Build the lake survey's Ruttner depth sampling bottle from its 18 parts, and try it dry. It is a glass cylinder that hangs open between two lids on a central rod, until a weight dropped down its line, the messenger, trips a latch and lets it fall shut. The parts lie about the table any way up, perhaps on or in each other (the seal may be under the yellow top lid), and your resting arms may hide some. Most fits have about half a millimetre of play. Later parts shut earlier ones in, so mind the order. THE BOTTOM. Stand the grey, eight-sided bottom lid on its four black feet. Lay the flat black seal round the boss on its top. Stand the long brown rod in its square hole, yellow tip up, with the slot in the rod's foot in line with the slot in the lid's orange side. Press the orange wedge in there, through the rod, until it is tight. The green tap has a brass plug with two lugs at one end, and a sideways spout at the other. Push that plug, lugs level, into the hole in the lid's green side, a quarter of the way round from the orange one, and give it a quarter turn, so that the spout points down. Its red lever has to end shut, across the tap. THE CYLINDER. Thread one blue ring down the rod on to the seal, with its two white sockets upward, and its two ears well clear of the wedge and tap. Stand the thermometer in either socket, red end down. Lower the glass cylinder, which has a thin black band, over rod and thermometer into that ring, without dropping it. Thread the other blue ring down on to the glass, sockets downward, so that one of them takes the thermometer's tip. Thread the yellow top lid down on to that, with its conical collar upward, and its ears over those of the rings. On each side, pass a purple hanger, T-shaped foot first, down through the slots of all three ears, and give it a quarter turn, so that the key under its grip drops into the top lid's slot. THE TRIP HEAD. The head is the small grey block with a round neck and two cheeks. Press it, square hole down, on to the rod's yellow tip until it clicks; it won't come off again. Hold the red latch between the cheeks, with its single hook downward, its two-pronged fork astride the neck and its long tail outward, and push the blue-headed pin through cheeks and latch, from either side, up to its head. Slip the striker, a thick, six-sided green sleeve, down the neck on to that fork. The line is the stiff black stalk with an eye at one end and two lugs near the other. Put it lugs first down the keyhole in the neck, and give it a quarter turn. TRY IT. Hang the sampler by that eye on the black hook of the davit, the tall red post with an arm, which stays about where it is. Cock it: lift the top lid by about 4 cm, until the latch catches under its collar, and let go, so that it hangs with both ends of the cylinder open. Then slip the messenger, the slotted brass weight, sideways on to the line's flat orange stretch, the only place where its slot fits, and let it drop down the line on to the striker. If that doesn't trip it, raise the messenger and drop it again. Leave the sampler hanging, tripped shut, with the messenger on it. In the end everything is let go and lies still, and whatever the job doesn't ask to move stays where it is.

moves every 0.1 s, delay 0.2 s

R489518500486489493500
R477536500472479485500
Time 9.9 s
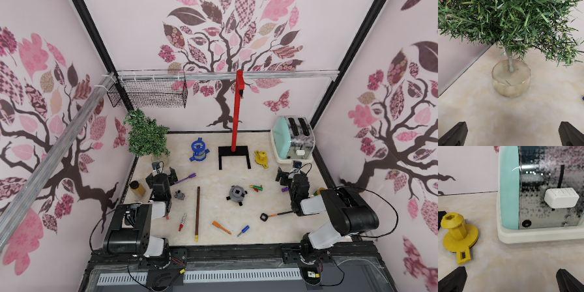C550 R587700374512530595599503486088 L421698368464534587593503537088

R469532504468471482500
R467521505470468482500
R467514497472466483460
R468513490472466484460
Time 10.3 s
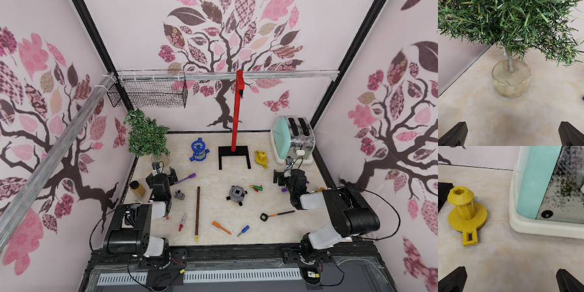C550 R582706377501547588599490504088 L421698368464534587593503537088

R469512481471465486479
R469510475471464487500
R469508467471463489500
R469507460471463490500
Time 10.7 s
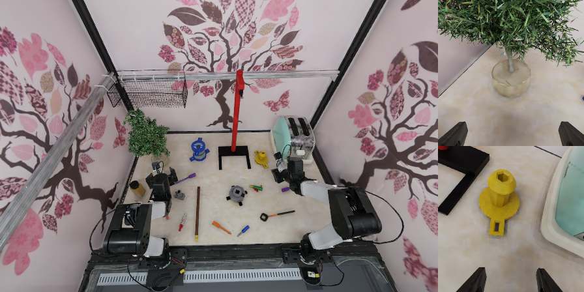C550 R574706378485567573591480537049 L421698368464534587593503537088

R469507453470462492500
R469505448469462494500
R469503448472462496500
R468501448474462499500
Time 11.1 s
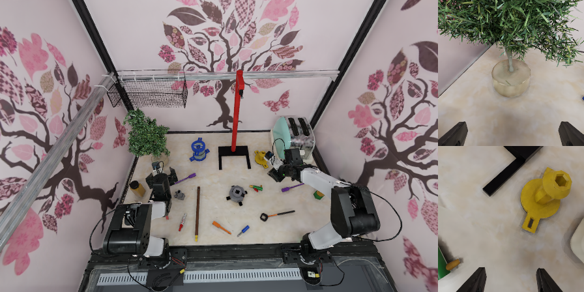C550 R566703373473583549571483569049 L421698368464534587593503537088

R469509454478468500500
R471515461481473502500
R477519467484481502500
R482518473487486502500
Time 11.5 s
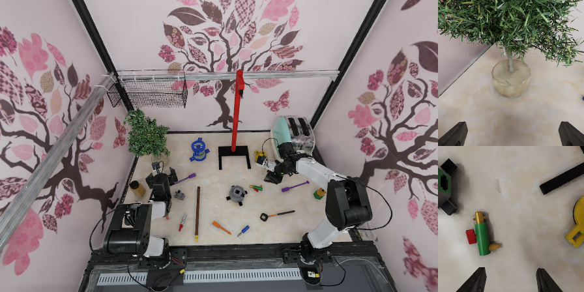C550 R558703364464591522544496590049 L421698368464534587593503537088

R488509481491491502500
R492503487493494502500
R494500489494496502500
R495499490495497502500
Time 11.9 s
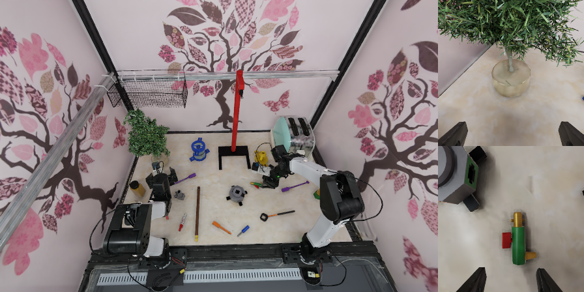C550 R554708359463592509533504594049 L421698368464534587593503537088

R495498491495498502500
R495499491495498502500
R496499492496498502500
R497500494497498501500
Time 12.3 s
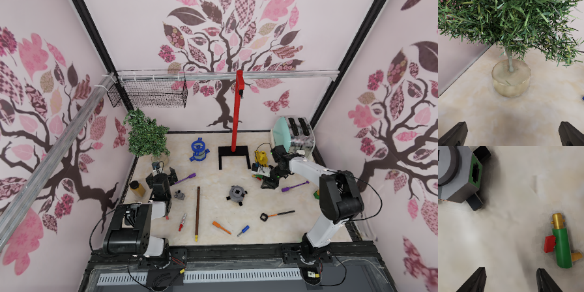C550 R554709358462592507532506595049 L421698368464534587593503537088

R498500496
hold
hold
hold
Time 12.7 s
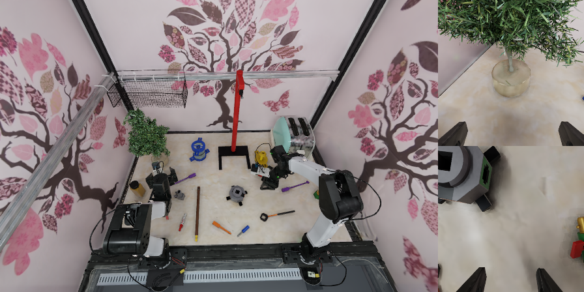C550 R553708356461592503530510595049 L421698368464534587593503537088

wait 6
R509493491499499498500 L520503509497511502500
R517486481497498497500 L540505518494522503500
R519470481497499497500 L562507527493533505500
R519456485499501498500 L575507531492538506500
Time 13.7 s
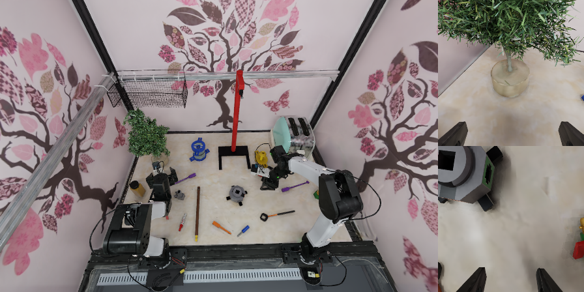C550 R553708354462592500528511595049 L425698369470535589595504531088

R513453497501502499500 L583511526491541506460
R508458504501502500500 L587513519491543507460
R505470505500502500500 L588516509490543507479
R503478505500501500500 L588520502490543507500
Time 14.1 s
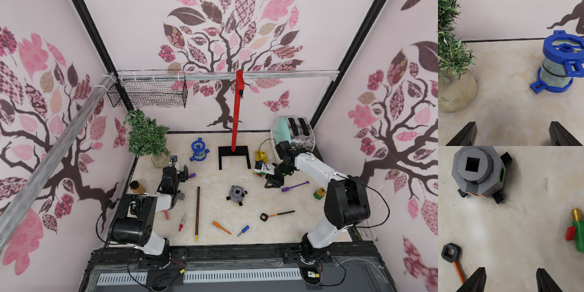C550 R556696354461592502528510595049 L445700378499540592600509497060

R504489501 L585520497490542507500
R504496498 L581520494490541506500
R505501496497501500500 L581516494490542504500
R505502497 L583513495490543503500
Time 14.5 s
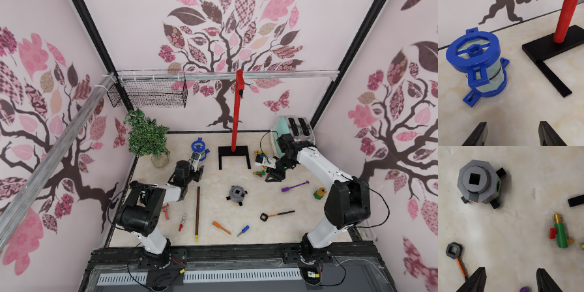C550 R555689356461592505528507596049 L471704381534548581589513456049

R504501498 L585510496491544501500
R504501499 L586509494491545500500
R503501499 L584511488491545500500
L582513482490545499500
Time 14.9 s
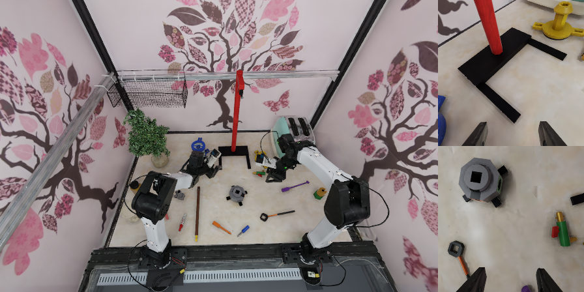C550 R556689356461592503529509595049 L500704385565553555559511420049

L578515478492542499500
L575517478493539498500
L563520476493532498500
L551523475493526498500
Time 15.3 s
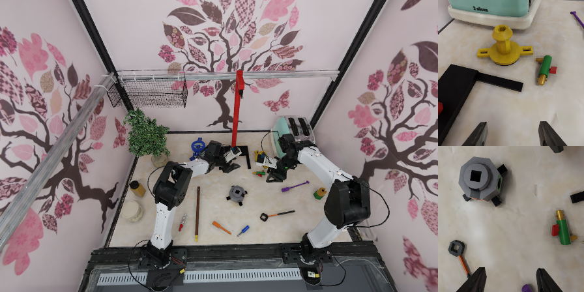C550 R557689356461592503529509595049 L523705386580554526526508404049

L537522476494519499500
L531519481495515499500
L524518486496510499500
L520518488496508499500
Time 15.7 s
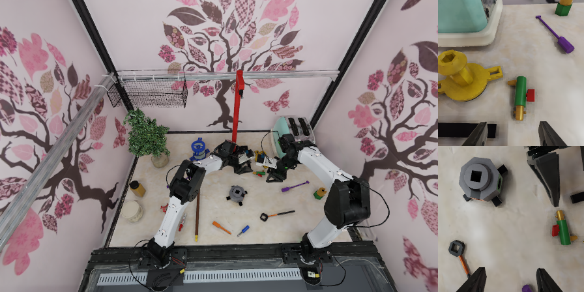C550 R556689356461592503529509595049 L541711381585552504501505400049

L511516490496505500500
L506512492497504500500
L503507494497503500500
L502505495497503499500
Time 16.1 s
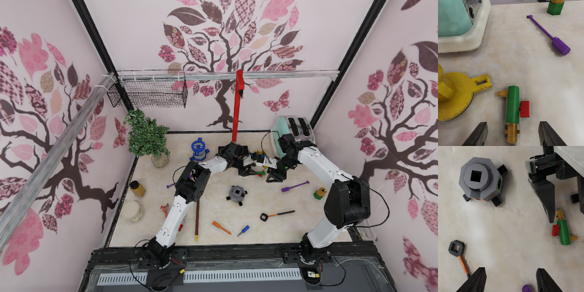C550 R557689356461592503529509595049 L546714380585552500497505400049

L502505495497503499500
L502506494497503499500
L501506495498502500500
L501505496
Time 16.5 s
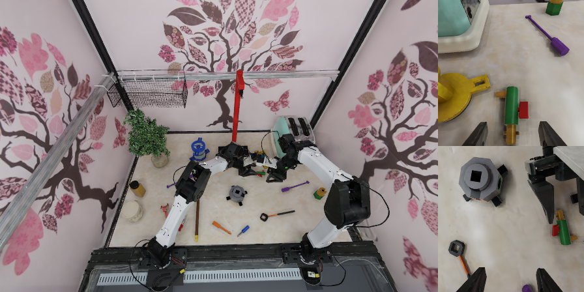C550 R557689356461592503529509595049 L546714380586552499496504400049

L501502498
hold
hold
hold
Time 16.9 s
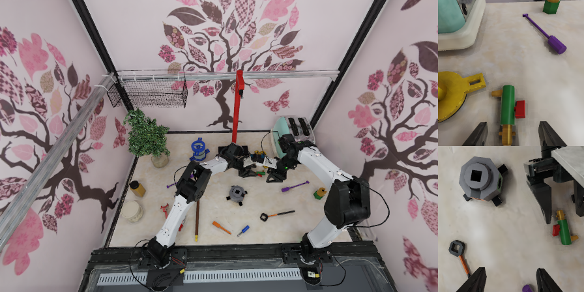C550 R557689356461592503529509595049 L546715379586552497495502400049

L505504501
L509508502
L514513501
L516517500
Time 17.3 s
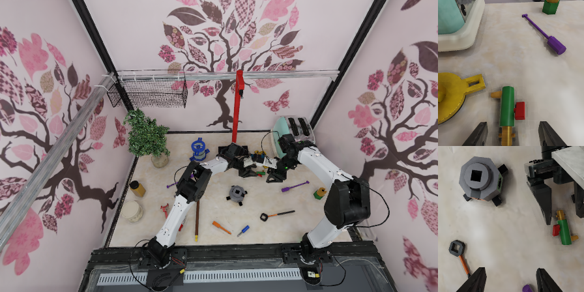C550 R557689356461592503529510595049 L547715379586551496494503400049

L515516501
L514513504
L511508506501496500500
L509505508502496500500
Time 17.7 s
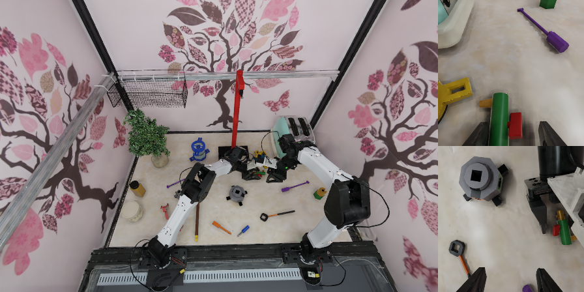C550 R557689356461592503529510595049 L552722376585552493491501400049

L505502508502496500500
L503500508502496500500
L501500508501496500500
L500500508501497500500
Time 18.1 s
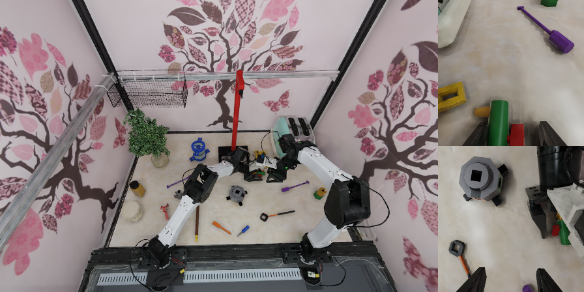C550 R557689356461592503529510595049 L555723376585552493491501400049

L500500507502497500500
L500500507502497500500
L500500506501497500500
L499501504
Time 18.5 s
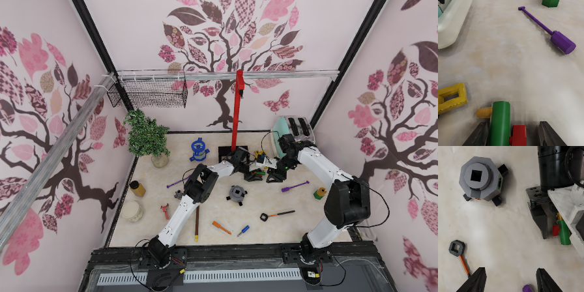C550 R557689356461592503529510595049 L555723377586551494492502400049

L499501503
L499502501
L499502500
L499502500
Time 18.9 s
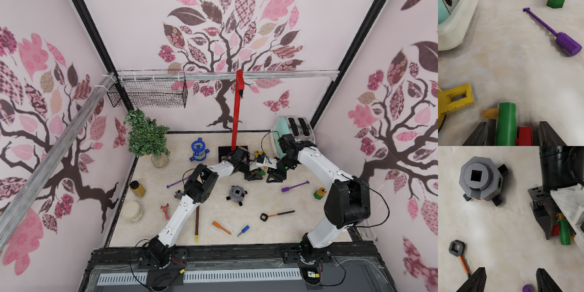C550 R557689356461592503529510595049 L555723378586551496494503400049

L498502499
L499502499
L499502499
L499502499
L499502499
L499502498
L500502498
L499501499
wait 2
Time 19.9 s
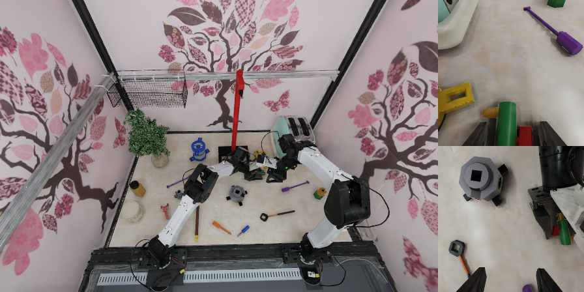C550 R557689356461592503529510595049 L555723378586551496494503400049

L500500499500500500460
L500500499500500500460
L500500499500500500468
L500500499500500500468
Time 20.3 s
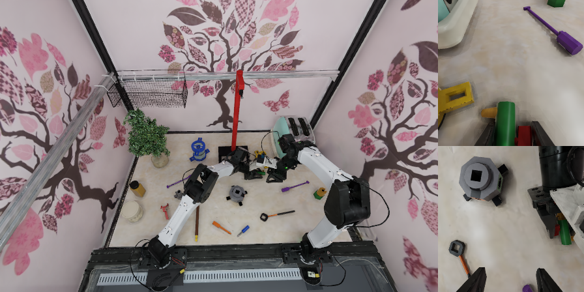C550 R557689356461592503529510595049 L555723378586551496494503400033

L500500499500500500468
hold
hold
hold
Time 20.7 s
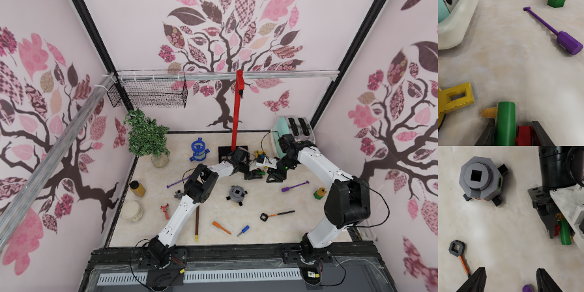C550 R557689356461592503529510595049 L555723378586551497494503400033

hold
L497495498498500502490
L496490496497500502490
L482484491487498506490
L469478485477497510490
L454458484469494512490
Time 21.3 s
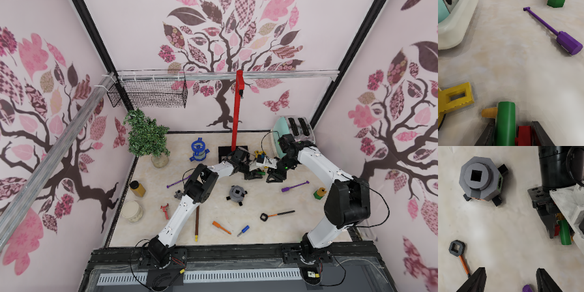C550 R557689356461592503529510595049 L554723377585552495494501400033

L443438487466492511490
R489496521516496506500 L440423490469490507490
R478492541532491511500 L443410491473489503490
R472487545541487514500 L457415490480491499490
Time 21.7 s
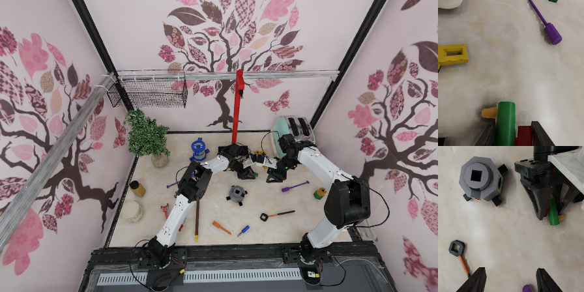C550 R556689356461592503529509595049 L540718373578560486503473404033

R469476544547485516500 L468426488484494498490
R469465538550484516486 L480443489489496497490
R467459533551483515486 L486454492493498497490
R466455529551483514492 L493462493496499496490
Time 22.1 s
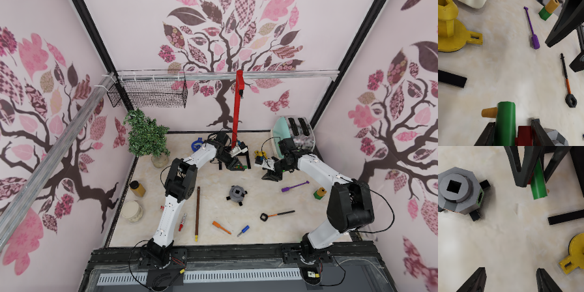C550 R552693364450583524521485597045 L525699373578560483516455412033

R465451526551484513500 L499464496500500495490
R466457518546486511500 L501465499502500494490
R466463512540487509500 L502465500503500494490
R470472506530489507500 L502466501504501494490
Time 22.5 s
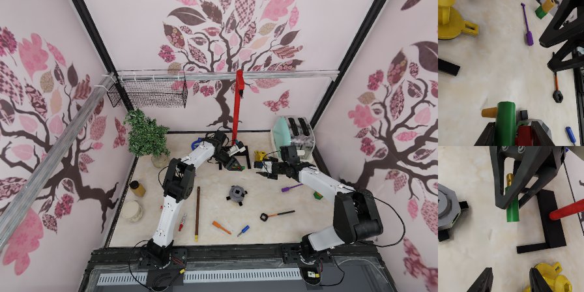C550 R544689369436563544511451586035 L523697370577561480519449416033

R475478503523492506500 L502466501504501493490
R483480504516495505500 L502469501504501494490
R488482504512497504500 L501479501503501496490
R492483505509498503500 L501492500
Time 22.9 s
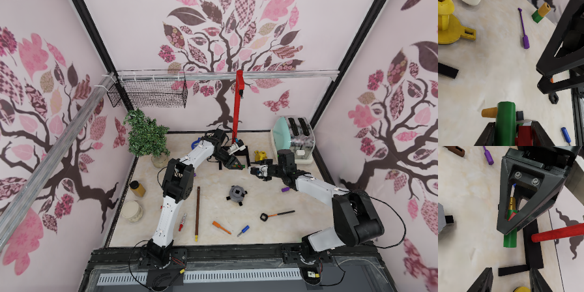C550 R537687370428549550507433574035 L523692370579559480517449416033

R493486503507498502500 L501503500
R493488502506498502500 L500508499
R494489502506498502500 L500507500
R495490501505499501500 L500507500
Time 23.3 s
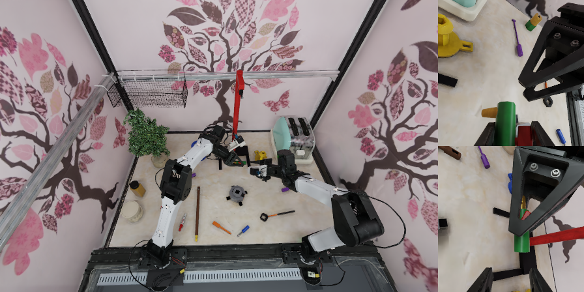C550 R536686370427545551507430571035 L523686370580556481515450415033

R497493501503499501500 L500507500
R498496500 L500507500
R500497501 L500507500
R500498500 L500507500
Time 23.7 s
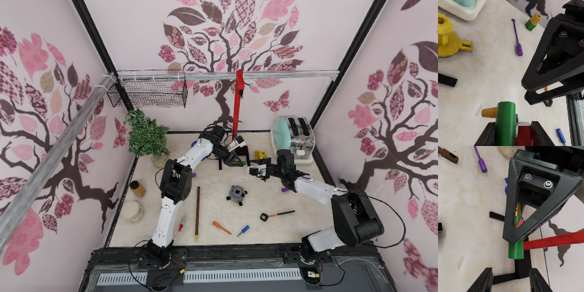C550 R535684371426542552507428569035 L523686370580557481515450414033

L500506501
L500506500
L500506500
L500505500
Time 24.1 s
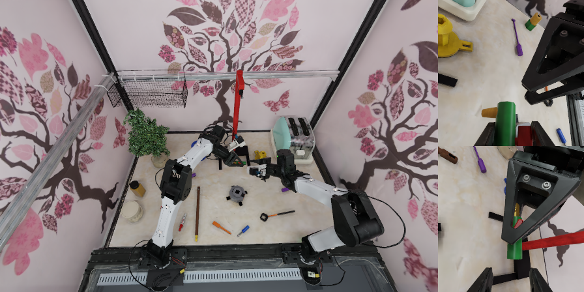C550 R535684371426542552507427568035 L523687370580557481515451414033

L500504500
L500503500
L500502500
hold
